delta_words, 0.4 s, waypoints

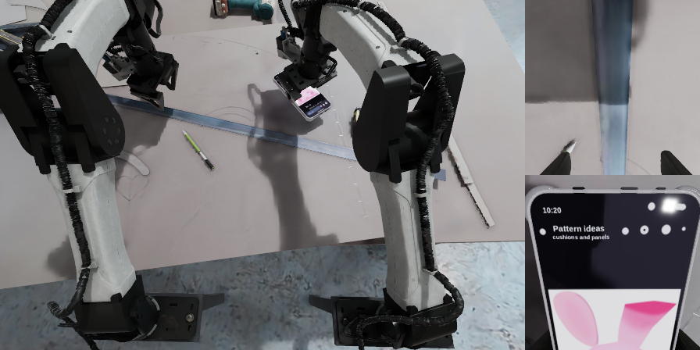R 95 507 450, -5 99 14, 83 -4 55, 75. L -247 494 428, 0 100 0, 27 0 96, 62. Camera 564, -1 92 40, 100 2 0

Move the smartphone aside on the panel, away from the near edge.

R down 24 near 6 tipnear 2 ccw 11 tipleft 1 close 42 L right 0 tipaway 0 open 1
